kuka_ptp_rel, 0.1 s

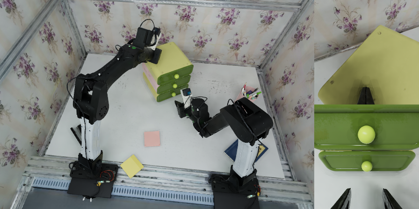R joints 34 111 35 54 3 2, 381 -57 64, 80 47 -36, 51 -86 0, 43. L joints -22 114 105 -28 -1 0, 530 89 239, 74 -29 -61, -37 -93 -1, 0. Camera -196 28 875, 56 3 -83, 9 -100 2

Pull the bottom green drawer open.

R: PTP_REL {A1 -0.10, A2 1.99, A3 2.47, A4 -0.86, A5 -0.08, A6 -0.03}
R: GRIP(42.9)
L: PTP_REL {A1 0.02, A2 -0.20, A3 -0.49, A4 0.55, A5 0.07, A6 -0.05}
L: GRIP(0.5)
